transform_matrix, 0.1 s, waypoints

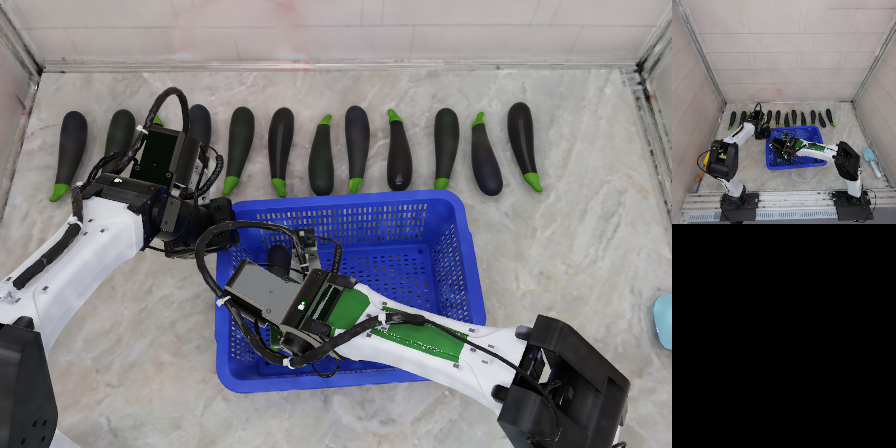R 245 44 80, 36 3 -93, -9 100 0, 40. L 356 164 98, 23 -35 -91, -5 93 -37, 13. Camera 0 7 883, 43 0 -90, -1 -100 0
right matrix: -0.930 -0.085 0.356 0.245 -0.080 0.996 0.029 0.044 -0.358 -0.002 -0.934 0.080; gripper: 0.040
left matrix: -0.971 -0.054 0.231 0.356 -0.135 0.928 -0.349 0.164 -0.196 -0.370 -0.908 0.098; gripper: 0.013

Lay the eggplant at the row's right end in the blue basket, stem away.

right matrix: -0.913 -0.045 0.405 0.254 -0.037 0.999 0.026 0.047 -0.406 0.009 -0.914 0.082; gripper: 0.034
left matrix: -0.971 -0.051 0.232 0.356 -0.131 0.930 -0.345 0.164 -0.198 -0.365 -0.910 0.099; gripper: 0.007
